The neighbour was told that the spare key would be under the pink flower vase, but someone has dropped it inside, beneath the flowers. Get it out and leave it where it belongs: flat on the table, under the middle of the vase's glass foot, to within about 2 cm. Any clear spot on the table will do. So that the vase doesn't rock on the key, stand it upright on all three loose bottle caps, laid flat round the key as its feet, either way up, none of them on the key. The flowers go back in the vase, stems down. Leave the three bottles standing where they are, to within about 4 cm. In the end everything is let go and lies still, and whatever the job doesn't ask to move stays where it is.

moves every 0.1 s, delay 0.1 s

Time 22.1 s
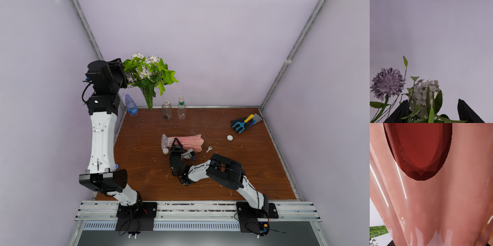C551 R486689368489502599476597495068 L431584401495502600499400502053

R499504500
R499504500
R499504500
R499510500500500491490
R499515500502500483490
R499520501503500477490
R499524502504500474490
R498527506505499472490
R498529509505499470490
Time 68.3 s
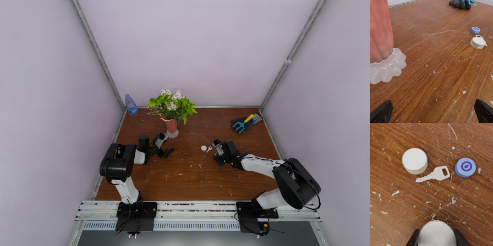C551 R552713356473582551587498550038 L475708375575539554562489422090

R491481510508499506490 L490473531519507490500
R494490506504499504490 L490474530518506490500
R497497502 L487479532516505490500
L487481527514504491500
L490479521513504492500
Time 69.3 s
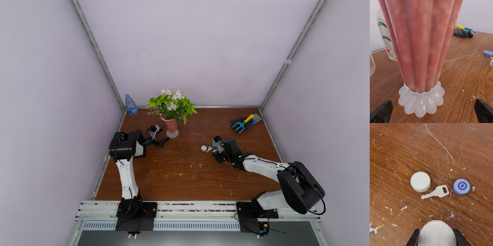C551 R549707359467575557587500550038 L468705394583512555556495417090

L492488510507502497500
L492488511507501498500
L493489508506501498500
L495488506505501499500
L496489504505501500500
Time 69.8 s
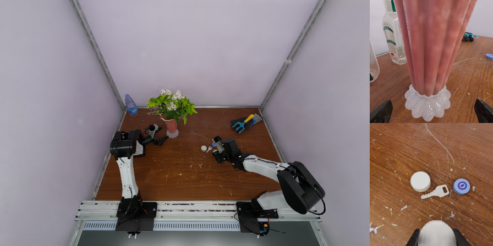C551 R549707359467575557587500550038 L467704396583507555555495417090

L496490503505501500500
L496490503505501500500
L495490504505500500500
L496492503504500501500
L498495502
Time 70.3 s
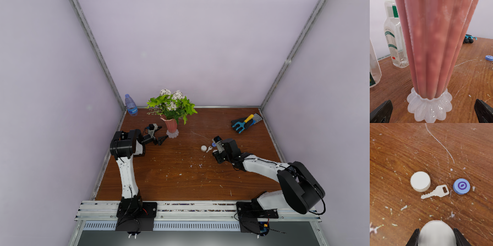C551 R549707359467575557587500550038 L466703397584505554554497416090

L500497500
L500498501
L500498501
L500498501
hold
hold
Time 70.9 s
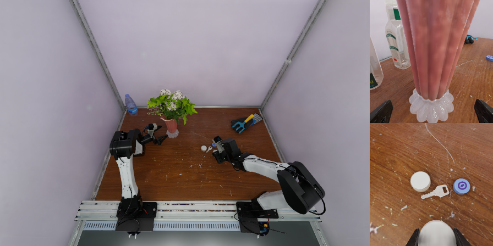C551 R549707359467575557587500550038 L466702397584505554554498416090

hold
hold
hold
L500498500
L500498500
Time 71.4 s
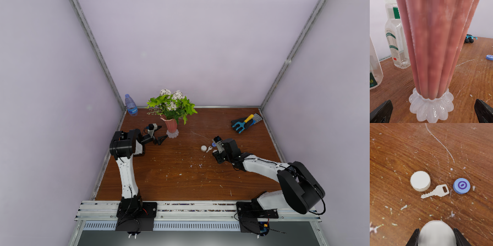C551 R549708359467576557587500550038 L466702397584505554554498416090

R497507504 L508499505501500498500
R494514509 L515501510502500497500
R490523514 L526504517503500495500
R488529519 L534512520502499494500
R489522517 L533517518499499494500
R490512515504501502490 L526514516499498495500
R491504513506500503490 L517508515499496496500
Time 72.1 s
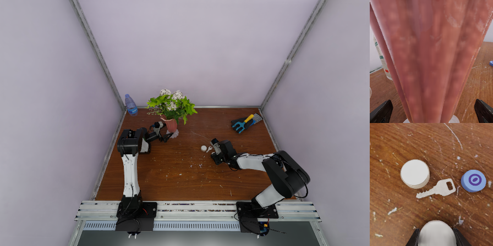C551 R548719361469579553587500550038 L477703403586499551551501414090

R492506510505500503490 L514507513498496497500
R495507507503500502490 L508510508497496498500
R496507504 L505511506497497498500
R496503504 L505513503496498498500
R497502504 L505513502496499498500
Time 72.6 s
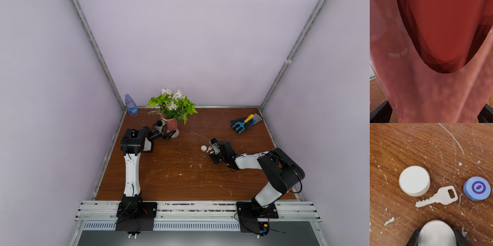C551 R547720363468576556586500550038 L479701407585497553553502415090

R497503503501501500514 L505513501496499498460
R498504502500501500512 L505513501496499498460
R498503501500500500508 L504512500496499499460
R499501502 L502511500496499499460
L501511499496499500460
